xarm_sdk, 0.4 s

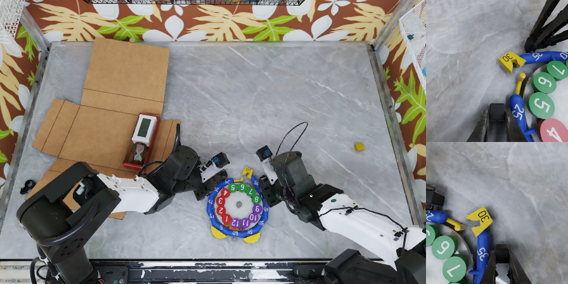R 252 -153 27, 47 28 -84, 51 -86 0, 15. L 270 -29 19, 30 -74 -60, -92 -38 0, 15. Camera -4 -2 854, 41 -1 -91, -1 -100 0
right.set_servo_cartesian([251.9, -153.4, 27.2, -179.7, -33.2, 30.5])
right.set_gripper_position(137)
left.set_servo_cartesian([270.0, -28.7, 19.2, -179.9, -53.2, -67.8])
left.set_gripper_position(136)

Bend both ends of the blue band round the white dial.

right.set_servo_cartesian([253.2, -146.8, 28.1, -179.7, -33.5, 44.3])
right.set_gripper_position(0)
left.set_servo_cartesian([272.0, -27.2, 20.3, -179.4, -53.3, -67.4])
left.set_gripper_position(0)
